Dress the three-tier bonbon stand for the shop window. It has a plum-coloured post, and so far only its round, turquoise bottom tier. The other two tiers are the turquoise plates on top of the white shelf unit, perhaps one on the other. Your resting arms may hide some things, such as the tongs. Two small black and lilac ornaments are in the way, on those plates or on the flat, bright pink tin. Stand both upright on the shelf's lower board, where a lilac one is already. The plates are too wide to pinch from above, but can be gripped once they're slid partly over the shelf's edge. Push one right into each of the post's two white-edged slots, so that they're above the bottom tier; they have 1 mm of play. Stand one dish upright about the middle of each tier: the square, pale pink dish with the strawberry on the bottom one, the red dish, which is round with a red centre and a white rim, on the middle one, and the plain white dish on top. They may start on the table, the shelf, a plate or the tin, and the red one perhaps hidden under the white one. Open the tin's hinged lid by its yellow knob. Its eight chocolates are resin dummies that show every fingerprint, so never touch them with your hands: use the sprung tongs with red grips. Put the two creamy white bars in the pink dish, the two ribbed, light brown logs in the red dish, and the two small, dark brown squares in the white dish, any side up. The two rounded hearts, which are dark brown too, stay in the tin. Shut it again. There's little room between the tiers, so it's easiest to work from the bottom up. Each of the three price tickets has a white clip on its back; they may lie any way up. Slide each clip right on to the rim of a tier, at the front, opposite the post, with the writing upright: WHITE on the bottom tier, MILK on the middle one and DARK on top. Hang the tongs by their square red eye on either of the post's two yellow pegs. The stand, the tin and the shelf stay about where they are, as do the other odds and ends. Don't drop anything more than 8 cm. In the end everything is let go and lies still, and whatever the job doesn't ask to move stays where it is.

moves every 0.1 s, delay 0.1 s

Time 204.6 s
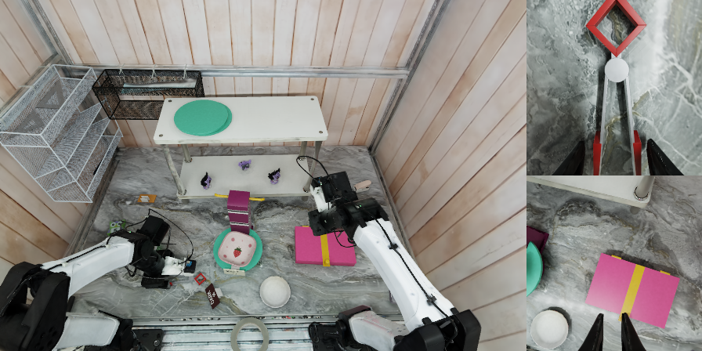C551 R541676348489589543597500526017 L428719322516599498500498400055

hold
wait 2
R502502499502496496533 L499490497499500501500
R503504498504491492533 L498481494497500501500
R506510494506485487517 L498471497499499501514
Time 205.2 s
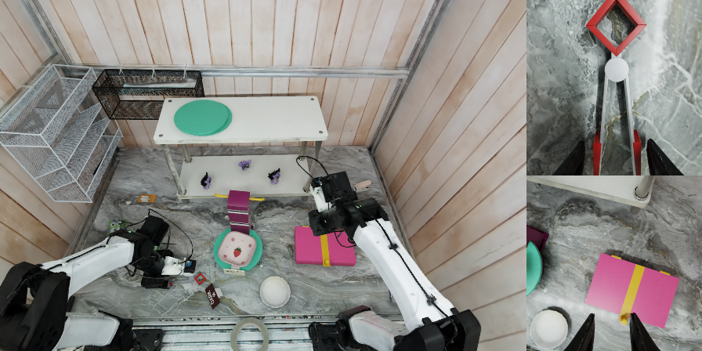C551 R541677348489590543596498528049 L428718322516599497500497400055

R507512492508481484500 L498465500502499502514
R506512490508480483500 L499463507509499502508
R505511491508481484500 L500462513515498503500
R504507495507485488500 L499471512513498504500
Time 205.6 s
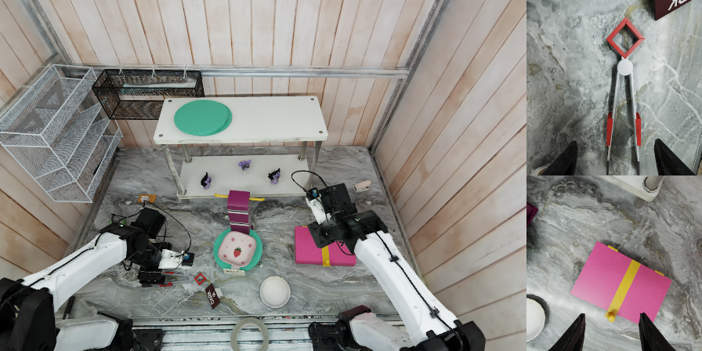C551 R543682343494589546588483544049 L429707325517598506501506400069

R505508495506487488500 L501470517515499504500
R504508495506486488500 L503469521517499504500
R503509494505487489500 L503469522517499504500
R504509493505487489500 L505464526520498502500
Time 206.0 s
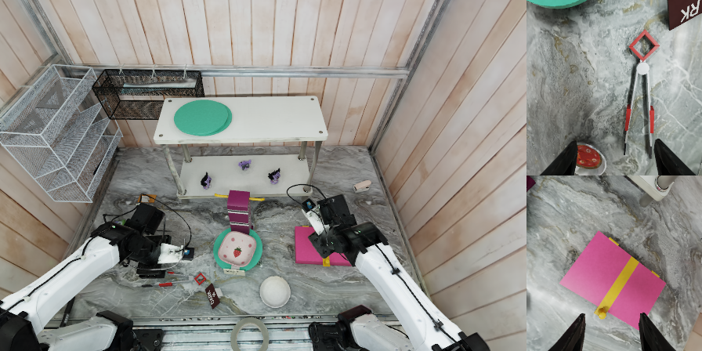C551 R544686340497588548579473554049 L430699329516597520499520402069

R504509494506487489500 L506462530522498502500
R503509494505487489500 L507464529521498501500
R504510494505487489500 L509461531522499501500
R504510494505486488500 L509458533523498501500
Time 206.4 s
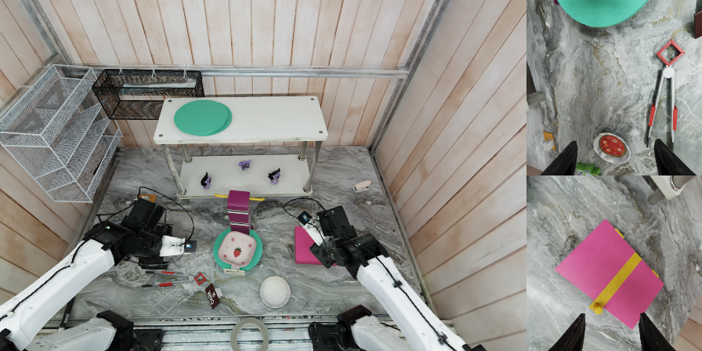C551 R546689337499586550569464563049 L433690336515592535498536407069

R504510494505488489500 L509459532523498500500
R503510494505487488500 L510455534524498500500
R504510494506487488500 L510453534525498499500
R504510495505488489500 L510454533524498499500
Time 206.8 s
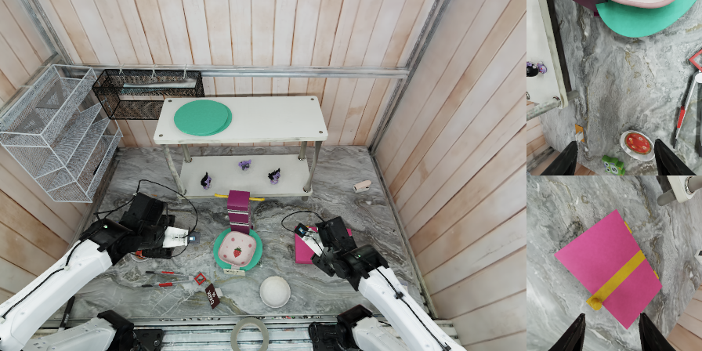C551 R547694334501585553556456570049 L436681343516585550497551414069

R505509495505487489500 L511452534525498499500
R504509496506487488500 L512449534526498499500
R503510496505487489500 L512450533526499499500
R503510497506487488500 L512448534526498499500
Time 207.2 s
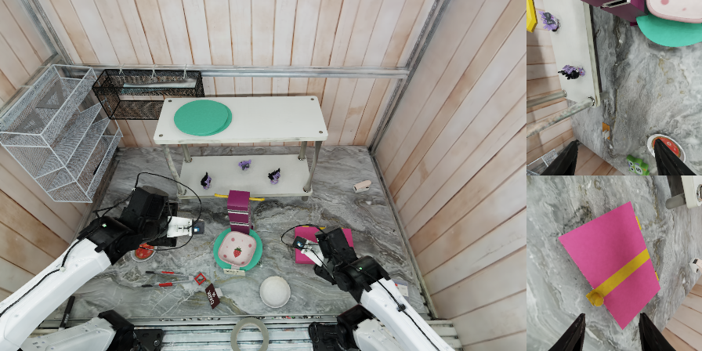C551 R548697331503583556542448574049 L440671351517575564496566425069

R504509498506487488500 L512448534526498499500
R503508499506488489500 L512449532525498499500
R503509501507487488500 L512446533526498499500
R503509503508487488500 L513444533527498499500
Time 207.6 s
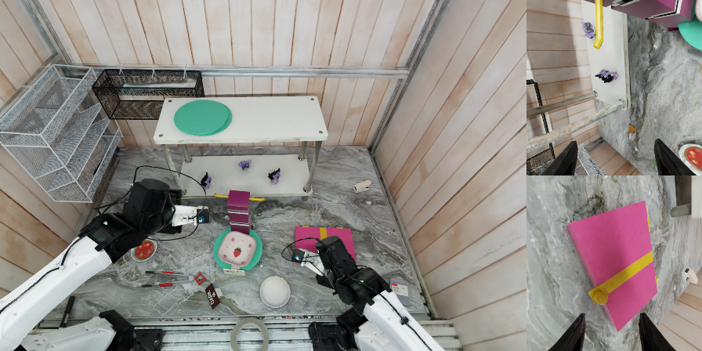C551 R549700329503580561528441576049 L444662358518563576496578437069

R502508503508487489500 L512445531526498498500
R502508504507489490500 L513443531527497497500
R502508505507490490500 L512440531527497497500
R502508504507491492500 L512442529526497497500
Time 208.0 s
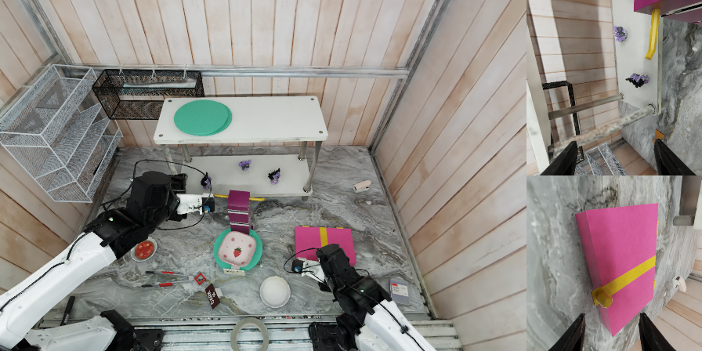C551 R550705329504576565513435575049 L448652366518548586494588452069

R503508503506493494500 L512440529527497497500
R502507502505496496500 L511440527527497496500
R502507502503497497500 L510442526526497496500
R502504502502499497500 L509447524524497496500
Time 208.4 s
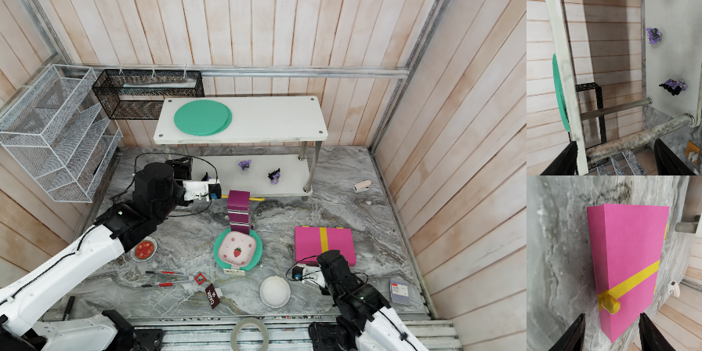C551 R551708328504574567505433574049 L452643374519532593494595468069

R502501503 L507452522522497496500
R501499503 L505458520520496496500
R501499503 L503461517518496496500
R501500502 L501464512515496496500
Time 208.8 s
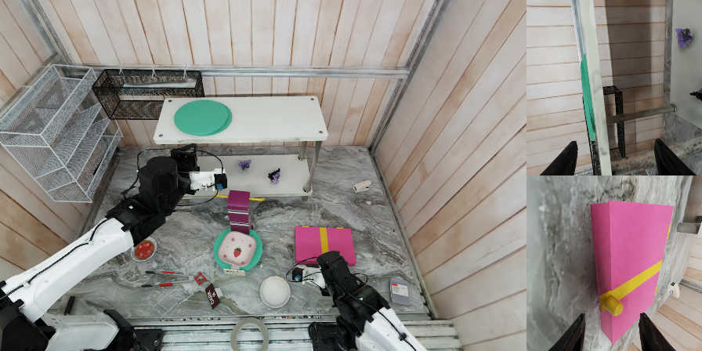C551 R551708329504574567504432574049 L455638380519521596493598480069

R501500502 L499469509512496496500
L498474508510496496500
L498479508509496496500
L498483509507496497500
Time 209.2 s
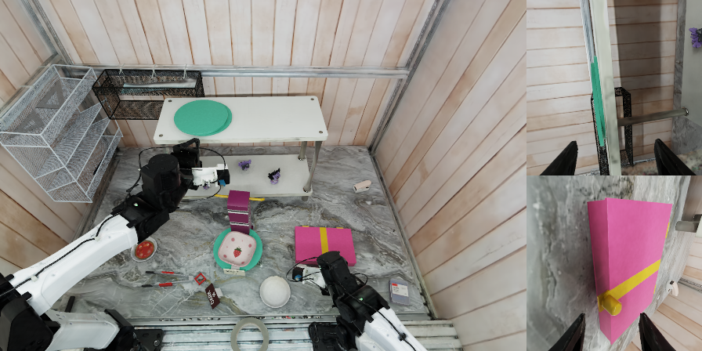C551 R551708329505573568505431573049 L456636382519518596493598483069

L498484510507496497500
L497482508507496497500
L496479506508496496500
L496477504508496495500
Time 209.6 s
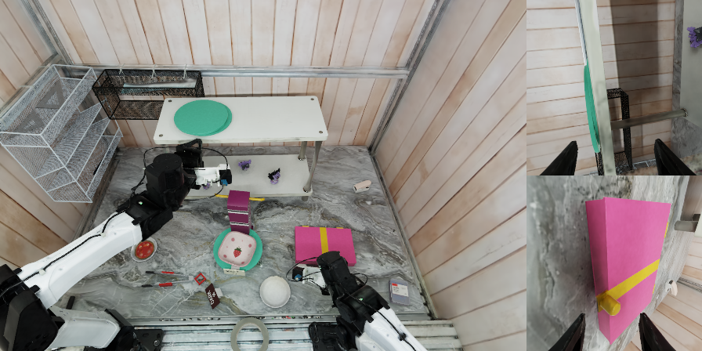C551 R551708329505573569504431572049 L457638383519519596492598482069

L496476504508496495500
L496477503508496495500
L496477503507496496500
L496480503507497496500
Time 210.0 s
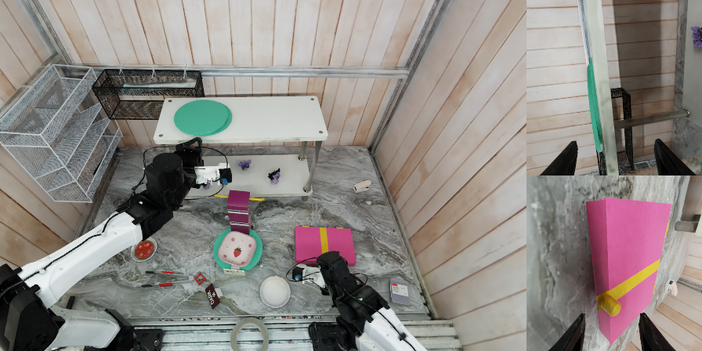C551 R551708329505573569504431572049 L456636384518516597493599485069

L497486502505498497500
L498494501502499498500
hold
hold
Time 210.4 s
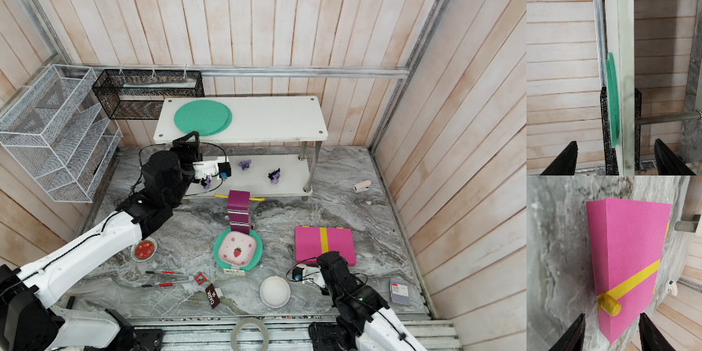C551 R551708329505573569504431572049 L456632384516511598496599489069

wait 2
R499502505501498501500
R498505510501496502500
R498507513502496503500
R497507516503497503500
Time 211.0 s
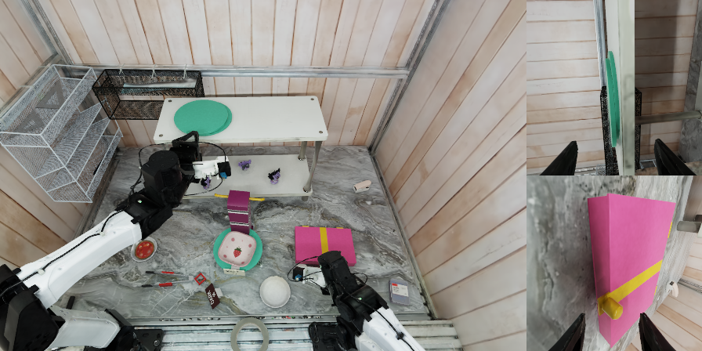C551 R553711330506573568504432573049 L455632384516511598496599490069

R494505517503497503500
R493504517503497503500 L501502500
R495502516502498502500
R498500514502499502500
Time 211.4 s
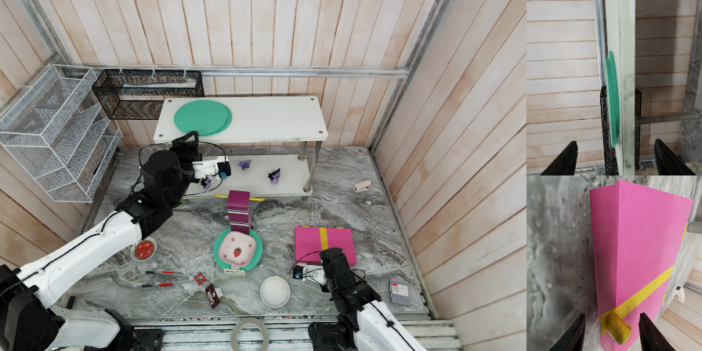C551 R553715333505575566502434575049 L455632384516511598497599489069

R498497511503499502500
R497495508503499503500
R497490504502499502500
R499487499499500501500
